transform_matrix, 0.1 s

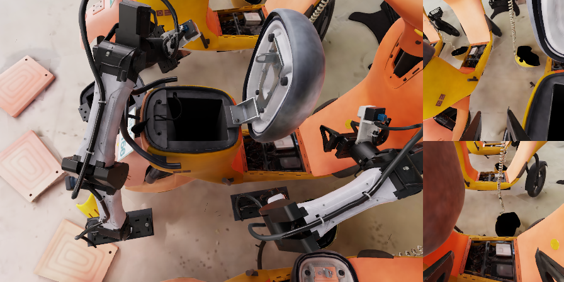R 191 -432 737, 84 0 -55, -2 -100 -3, 92. L 472 -30 759, 42 -70 -58, -91 -29 -31, 26. Camera 51 2 1321, 24 -11 -96, -15 -98 8
right matrix: 0.546 -0.015 0.838 0.191 -0.033 -0.999 0.003 -0.432 0.837 -0.029 -0.546 0.737; gripper: 0.092
left matrix: -0.049 -0.906 0.421 0.472 -0.652 -0.290 -0.700 -0.030 0.757 -0.308 -0.577 0.759; gripper: 0.026

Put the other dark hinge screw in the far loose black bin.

right matrix: 0.545 -0.015 0.838 0.191 -0.033 -0.999 0.003 -0.432 0.838 -0.029 -0.546 0.737
left matrix: -0.030 -0.971 0.237 0.406 -0.622 -0.167 -0.765 -0.073 0.782 -0.171 -0.599 0.750; gripper: 0.027
